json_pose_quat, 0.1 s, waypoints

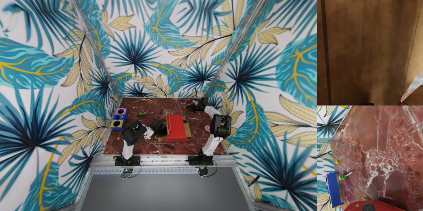R 470 -252 139, 46 70 -54, -20 -51 -84, 0. L 240 -56 13, 11 -78 -61, 8 -61 79, 0. Camera -105 62 890, 63 -2 -78, -1 -100 2
{"right": {"position": [0.470, -0.252, 0.139], "rotation": [0.452, -0.853, 0.205, -0.162], "gripper": 0.000}, "left": {"position": [0.240, -0.056, 0.013], "rotation": [0.440, 0.895, 0.062, 0.031], "gripper": 0.000}}

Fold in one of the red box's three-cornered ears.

{"right": {"position": [0.453, -0.247, 0.091], "rotation": [0.448, -0.856, 0.217, -0.139]}, "left": {"position": [0.237, -0.048, 0.002], "rotation": [0.417, 0.905, 0.082, 0.024]}}
